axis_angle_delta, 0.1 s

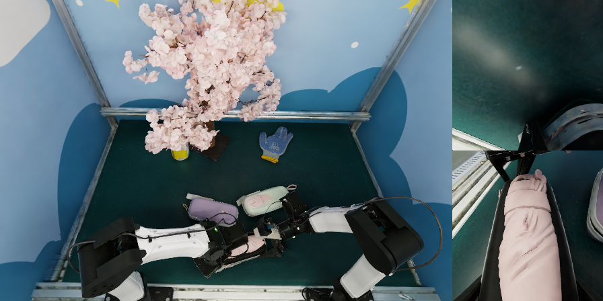R 166 -62 20, -23 81 -54, 96 27 -1, 81. L 104 82 15, 1 -2 -100, 67 -75 2, 0. Camera -113 63 885, 62 -2 -79, 0 -100 2

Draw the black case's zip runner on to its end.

right position: 0.0 0.0 0.0; gripper: 7.2
left position: -0.8 -0.6 -0.1; rotation: -0.23 -0.01 0.97 8.4
